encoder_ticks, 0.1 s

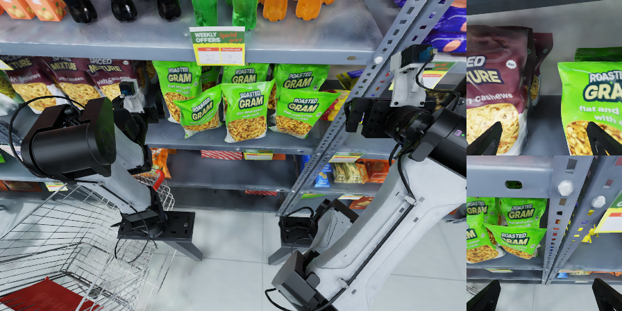R joints -41 38 65 -66 -34 -27, 190 -269 318, 85 0 -52, 2 -100 3, 95. L joints 17 89 11 81 11 4, 357 306 173, 99 10 4, 11 -99 -8, 92. Camera -139 3 651, 51 2 -86, 5 -100 0
1580,2476,2784,1294,1656,1745,95,2242,3066,2169,2969,2175,2094,92

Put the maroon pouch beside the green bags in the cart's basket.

1580,2476,2784,1294,1656,1745,95,2201,3080,2195,2966,2032,2069,93
